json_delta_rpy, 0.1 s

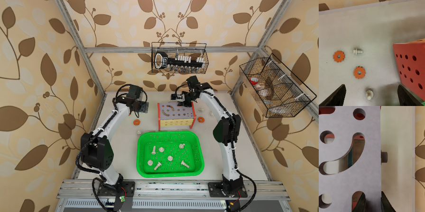R 486 -64 168, 24 50 -83, 95 4 30, 19. L 428 192 202, 56 -10 -82, -18 -98 0, 79. Camera -112 57 875, 63 2 -77, 1 -100 -1

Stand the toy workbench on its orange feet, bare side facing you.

{"right": {"position": {"x": -0.4, "y": 0.5, "z": 0.2}, "rotation": {"roll": 0.1, "pitch": -0.3, "yaw": -0.1}, "grip": 0.00}, "left": {"grip": 0.85}}
